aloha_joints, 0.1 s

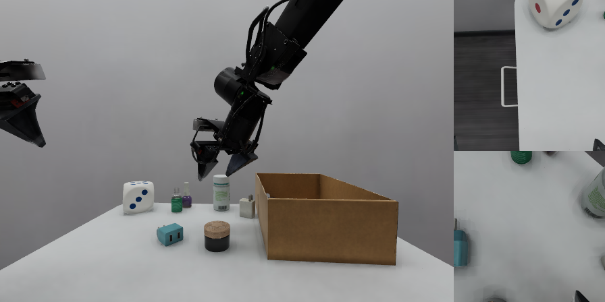R joints 42 110 73 -16 0 -4, 371 16 131, 43 40 -81, 69 -73 1, 70. L joints 18 45 34 -33 16 15, 258 333 205, 70 -6 -71, -8 -100 0, 78. Camera -37 -12 194, 100 1 -3, 1 -100 -1
[0.307, 0.786, 0.586, -0.581, 0.271, 0.270, 0.94, 0.727, 1.922, 1.277, -0.277, -0.005, -0.061, 0.84]

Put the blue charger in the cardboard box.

[0.307, 0.786, 0.586, -0.581, 0.271, 0.270, 0.95, 0.878, 2.008, 1.324, -0.319, 0.081, 0.083, 0.80]
